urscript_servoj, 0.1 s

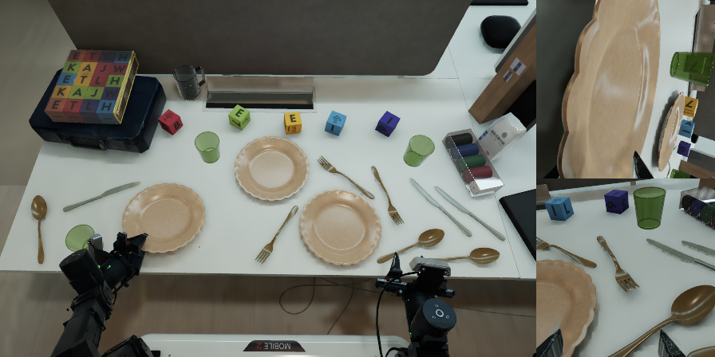R joints -3 8 4 -9 2 6, 244 -316 113, 96 -7 -29, -10 -99 -9, 57. L joints 32 68 17 8 44 -55, 284 345 54, 80 -29 -52, 49 -18 85, 34. Camera -2 4 958, 47 2 -88, 3 -100 -1
servoj([-0.0566, 0.1474, 0.0621, -0.1551, 0.0415, 0.1048]) # right
rq_move(90) # right
servoj([0.5576, 1.1863, 0.2950, 0.1341, 0.7634, -0.9657]) # left
rq_move(157) # left

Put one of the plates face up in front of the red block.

servoj([-0.2517, 0.4960, 0.2386, -0.2034, -0.2965, 0.1934]) # right
rq_move(111) # right
servoj([0.4801, 1.2244, 0.3846, -0.0644, 0.5829, -0.9367]) # left
rq_move(115) # left
